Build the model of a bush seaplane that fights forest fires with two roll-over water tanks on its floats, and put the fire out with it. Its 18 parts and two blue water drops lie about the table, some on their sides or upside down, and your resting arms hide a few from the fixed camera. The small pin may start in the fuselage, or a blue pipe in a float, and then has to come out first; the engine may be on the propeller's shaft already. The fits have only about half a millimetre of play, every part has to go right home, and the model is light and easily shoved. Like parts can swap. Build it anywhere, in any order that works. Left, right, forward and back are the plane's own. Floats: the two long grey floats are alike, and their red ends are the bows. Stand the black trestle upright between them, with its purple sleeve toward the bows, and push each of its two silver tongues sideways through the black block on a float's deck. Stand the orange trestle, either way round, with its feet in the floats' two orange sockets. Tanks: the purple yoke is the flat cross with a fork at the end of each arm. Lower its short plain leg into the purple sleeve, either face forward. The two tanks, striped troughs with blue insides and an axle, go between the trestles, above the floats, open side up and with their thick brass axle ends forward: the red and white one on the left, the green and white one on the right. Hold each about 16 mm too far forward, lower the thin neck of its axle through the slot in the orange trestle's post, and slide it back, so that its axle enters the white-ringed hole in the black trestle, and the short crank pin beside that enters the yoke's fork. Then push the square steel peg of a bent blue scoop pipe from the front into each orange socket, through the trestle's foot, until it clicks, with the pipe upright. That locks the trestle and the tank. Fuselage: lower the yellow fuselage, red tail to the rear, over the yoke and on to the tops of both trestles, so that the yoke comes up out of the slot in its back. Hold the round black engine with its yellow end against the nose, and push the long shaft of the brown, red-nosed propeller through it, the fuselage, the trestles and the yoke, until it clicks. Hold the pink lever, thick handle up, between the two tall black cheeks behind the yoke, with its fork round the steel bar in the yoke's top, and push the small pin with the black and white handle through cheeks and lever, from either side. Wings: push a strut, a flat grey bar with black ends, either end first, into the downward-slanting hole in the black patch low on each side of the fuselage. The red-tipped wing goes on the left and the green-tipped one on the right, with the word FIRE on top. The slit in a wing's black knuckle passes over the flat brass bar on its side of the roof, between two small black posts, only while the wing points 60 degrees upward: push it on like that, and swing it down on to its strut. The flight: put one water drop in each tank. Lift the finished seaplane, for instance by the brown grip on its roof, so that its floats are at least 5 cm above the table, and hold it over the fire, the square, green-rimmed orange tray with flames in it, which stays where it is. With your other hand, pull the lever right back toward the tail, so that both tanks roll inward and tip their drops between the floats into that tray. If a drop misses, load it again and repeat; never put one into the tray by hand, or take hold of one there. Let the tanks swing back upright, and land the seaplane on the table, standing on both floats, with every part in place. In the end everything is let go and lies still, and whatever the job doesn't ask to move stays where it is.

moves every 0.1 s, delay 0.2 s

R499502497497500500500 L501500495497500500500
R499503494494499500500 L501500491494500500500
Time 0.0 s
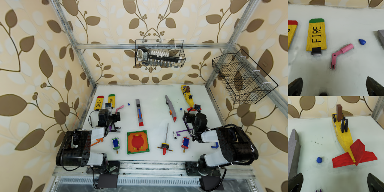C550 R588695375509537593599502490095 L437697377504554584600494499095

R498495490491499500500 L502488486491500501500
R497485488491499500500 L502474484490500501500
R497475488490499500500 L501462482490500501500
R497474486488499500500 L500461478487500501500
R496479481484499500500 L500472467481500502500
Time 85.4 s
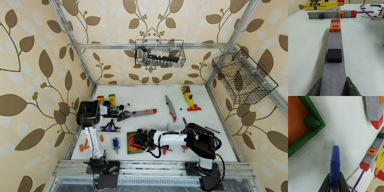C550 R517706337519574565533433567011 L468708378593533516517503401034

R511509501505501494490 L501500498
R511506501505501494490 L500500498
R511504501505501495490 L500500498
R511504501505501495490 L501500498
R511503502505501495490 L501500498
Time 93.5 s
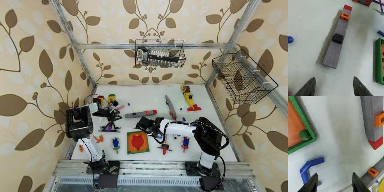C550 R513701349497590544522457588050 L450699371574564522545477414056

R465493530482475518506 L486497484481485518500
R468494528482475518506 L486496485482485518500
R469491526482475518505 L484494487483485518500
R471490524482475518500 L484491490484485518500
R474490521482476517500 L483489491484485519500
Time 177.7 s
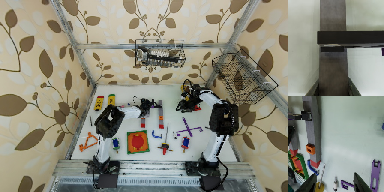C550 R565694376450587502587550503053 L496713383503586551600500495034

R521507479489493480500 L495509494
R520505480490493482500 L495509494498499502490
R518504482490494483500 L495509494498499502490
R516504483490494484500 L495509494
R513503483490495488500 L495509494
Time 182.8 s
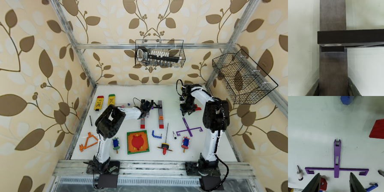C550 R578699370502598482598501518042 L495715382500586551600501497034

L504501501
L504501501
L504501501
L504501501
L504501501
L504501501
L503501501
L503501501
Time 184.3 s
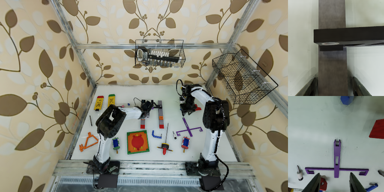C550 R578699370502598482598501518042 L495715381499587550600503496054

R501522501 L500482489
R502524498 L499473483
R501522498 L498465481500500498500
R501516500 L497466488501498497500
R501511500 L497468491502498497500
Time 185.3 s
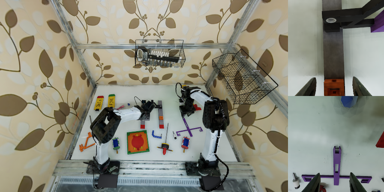C550 R578705370502599484598501518042 L495706373498588547600505495054

R502507497 L499478500504498497500
R502507497 L501475502505498496500
R502507497 L503472503506499495500
R502507497 L503472504507499495500
R502506498 L503475506507499495500
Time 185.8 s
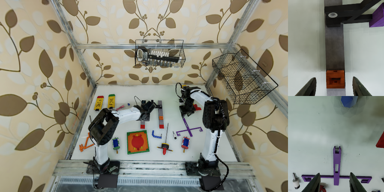C550 R578705370502599483598501518042 L494704370497589545600506495054

R501505499 L502478506506498495500
R500502500 L501481507506498496500
R500501500 L501481507505498496500
L501481507506498496500
L501481507506498496500
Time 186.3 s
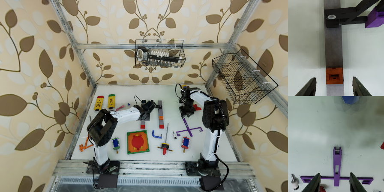C550 R578707369502598482598501518042 L495703370498589546600505494054

L502480507506498496500
L502480508506498496500
L502480508506498496500
L502480508506498496500
L502480508506498495500
L502480509506498495500
L502480509506499495500
L500500500500500500500
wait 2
L501497502
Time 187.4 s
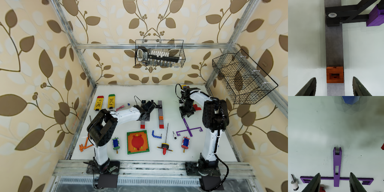C550 R578707369502598482598501518042 L494703369497589545600506494054

L501495504
L501495504
L501495504
L501495504
L501495504
L501495504
L501495504
L502495503
L502496503
L502496503
L502496502
L502496502
L502496502
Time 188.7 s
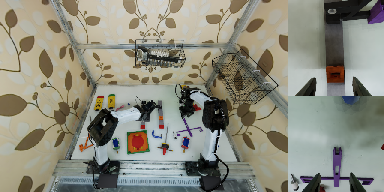C550 R578707369502598482598501518042 L495704369497589545600506494054

L502496502
L502496502
L501496502
L501496502
L501496502
L501496501
L501496501
L501496501
L501497500
L500500499500500500500
L499501498499500501500
L499501498
L499501498
L498501498
L498501498
L498501498
L498501498
L498501498
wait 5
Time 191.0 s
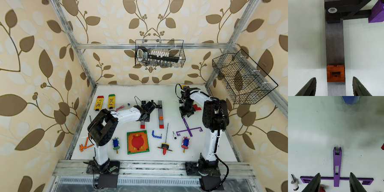C550 R578707369502598482598501518042 L494704368496590544600507494054

R501500500 L501497504502500499500
L501495507503499498500
R502500500 L501493509504499497500
L502492511505499496500
R502500501 L503490512506499495500
R502499501 L502489512506499495500
R502499501 L500488512506498495500
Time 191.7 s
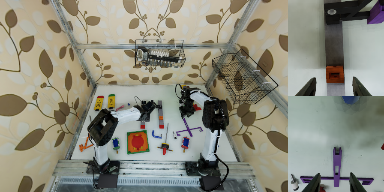C550 R578707369502598482598501518042 L495703369497589545600506494054

R502499501 L500487512506498496500
R502499501 L499488509505499497500
R501499501 L498490507504499497500
L498488505504499498500
L499485503504499498500
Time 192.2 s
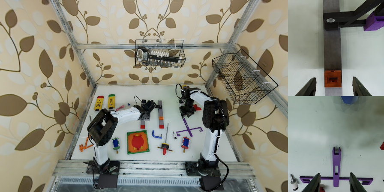C550 R578707369502598482598501518042 L496703371499588547600503495054

L499484501504499498500
L499484500503499498500
L498487500503499499500
L498489501
L498491502
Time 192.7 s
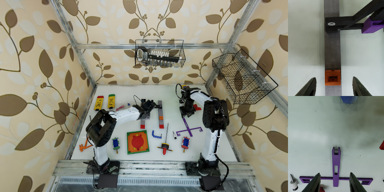C550 R579707369502598482598501518042 L496700371501588548600502496054

L498491502
L499491503503500499500
L499491503503500499500
L499491503503500499500
L499491503503500499500
L499491503503500499500
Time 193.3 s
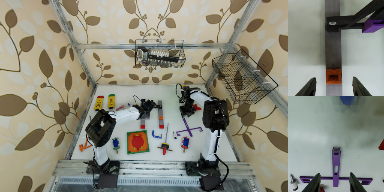C550 R578707369502598483598501518042 L495700371500588548600502496054

L499492502
L499495502
hold
hold
hold
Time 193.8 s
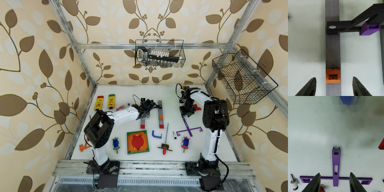C550 R579707369502598483598501518042 L495698371502587550600500496054

R500505501
R500509502501500499500
R499515501
R499520501502500499500
R500523498 L500502499
R500522498 L499502499
R499520499 L499502499
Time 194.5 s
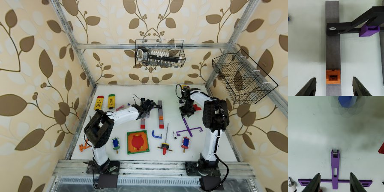C550 R579708369503599484598500518042 L495697372502586551600500496054

R499519499 L499502499
R499518498 L499502498
R500517496499501499500 L499502498
R500516496 L499502499
R500514496 L499502499
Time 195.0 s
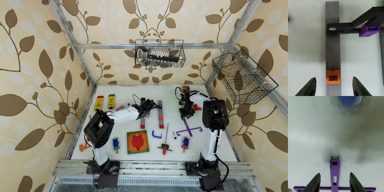C550 R579713369503599485598500518042 L495697372502586551600501496054

R499512496 L499502498
R499510497 L499502498
R499510496 L499502498
R499510496 L499502499
R499510496 L499503499
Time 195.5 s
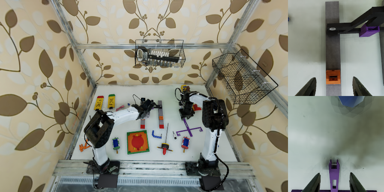C550 R579714369504599485598499518042 L495697372502586551600501496054

R499509496 L499502499
R499509496 L499502499
R499509496 L499502499
R499509496 L499502498
R499509496 L499502498
R499508497 L500502499
R499505499
R499502500
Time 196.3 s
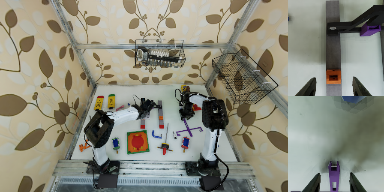C550 R579716368504599484598499518042 L495698371501586551600501496054

hold
hold
R499501500500501500460
R499501500500501500460
R499501500500501500479
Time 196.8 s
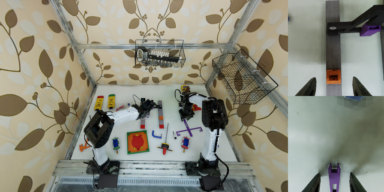C550 R579716368504599484598499518021 L495698371501586551600501496054

R499501500499500500486
R499501500499500500486
R499501500499500500486
hold
hold
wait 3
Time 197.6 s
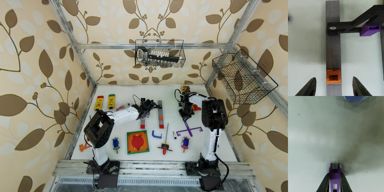C550 R579716368504599483598499518015 L495698371501586551600501496054

hold
R500498498 L493500501
R500494497 L486500503500501499500
R500483496499500500490 L473502504
R499471495 L462502505501501498500
R499469496 L470498505502502497500
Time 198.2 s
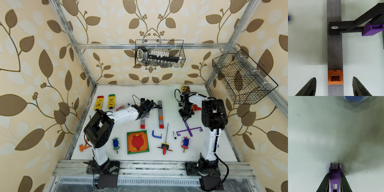C550 R579716368504598483598499518015 L493699372500587550600502496054

R498459498503499498490 L478502504503503497500
R497449498506499497490 L485508504503503496500
R497441500509498497490 L483514502502502497500
R497435501512498496490 L486513502502501497500
R498435499512498496490 L492508502502502496500
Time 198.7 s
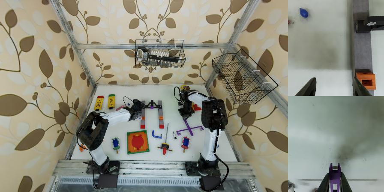C550 R577707367506598482598497520015 L478704372498587550600503497054

R498436496512498495490 L497506502502502496500
R501451495509499496490 L499502502502502496500
R502451493509499496490 L501499502502501497500
R502449490510499496490 L502498502501501497500
R500442490512498496490 L502497501
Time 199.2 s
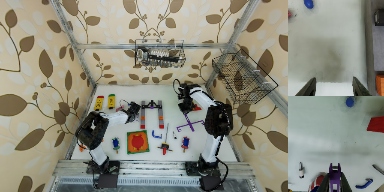C550 R574691368510599494597491523015 L475708372499587550600503497054

R501449492512499497490 L501498500
R502448493513499497490 L501498500
R502449492514499496490 L501498500
R501448492515499496490 L501498500
R495446500521498497490 L501498500
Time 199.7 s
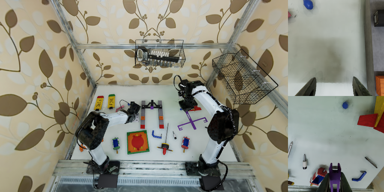C550 R572677366514599504596486525015 L475708372499586550600503497054

R492447509526498497490 L501498500
R485453519530498497490 L501497500
R481458528533498497490 L501497500
R477458533535499499490
R476458533535500500490
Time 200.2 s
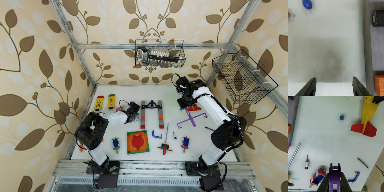C550 R567665367517596523593477528015 L475708372501586550600501496054

R475455530535501502490
R474452527536502504490
R474447523537503507490
R474443520537504509490
R484449516530504508490
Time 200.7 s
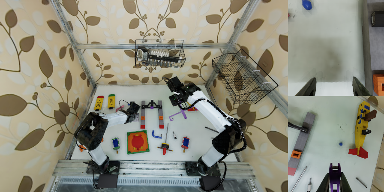C550 R553657376516583553591467525015 L475708372502586550600500496054

R485447514529505510490
R484446511530505511490
R487451507526505510490
R484446504527504513490
R484441503529505515490
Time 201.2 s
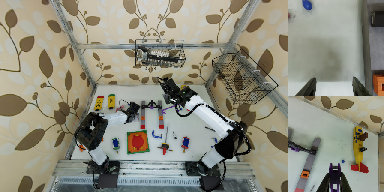C550 R542648380511567573593466517015 L475708372502586550600500496054

R489446502526505514490
R483453505526505517490
R480459510527506519490
R475474514525505519490
R473484518524505519490
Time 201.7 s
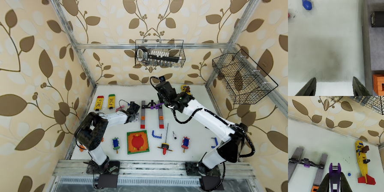C550 R532640381505550587596473510015 L475708372502586550600500496054

R477489521522505518490
R478498520520505517490
R478501516520505517490
R481497513519504517490
R484499510518504518490
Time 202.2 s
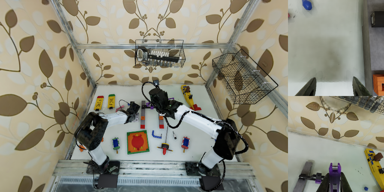C550 R521648386501538593598481506015 L475708372502586550600500496054

R487499508518504518490
R490498506517504517490
R493496506515504515490
R497491506513504513490
R500486506512504512490
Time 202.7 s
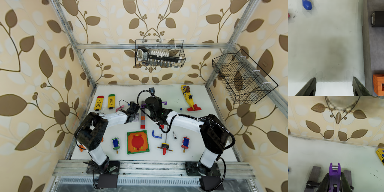C550 R513663388499528596599490504015 L475708372502586550600500496054

R502485504510503510490
R502487503509503509490
R503486502508502507490
R504486503507503506490
R505487504506503505490
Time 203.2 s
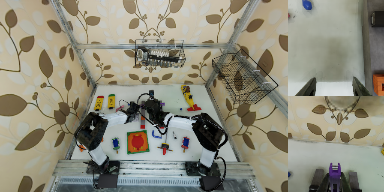C550 R512666389498523597600494503015 L475708372502586550600500496054

R506487505505503505490
R507489505505503504490
R508486505505503504490
R507484504505502505490
R506483503506502505490
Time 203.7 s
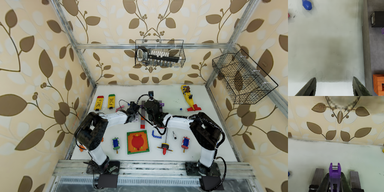C550 R511668390498523597600494503015 L475708372502586550600500496054

R506483503506502505490
R506483503506502505490
R507483503505502505490
R507483503505502504490
R507484503505502504490
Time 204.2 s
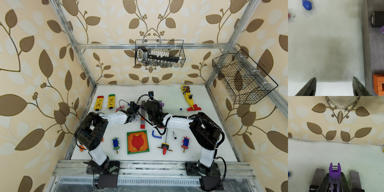C550 R511668390498523597600495503015 L475708372502586550600500496054

R507483503505502504490
R507484503505502504490
R506484503505502504490
R507484503505502504490
R507483503505502504490
R507483503505502504490
R507483503505502504490 L503498501500502498500
R507484503505502504490 L506496502501504495500
R507483503505502504490 L509491502502507489500
R506484503505502504490 L513487503504510484500
R505484502504502504490 L517481505505513479500
R505484502504502504490 L521478507507515477500
R505485502504502503490 L523476507507516476500
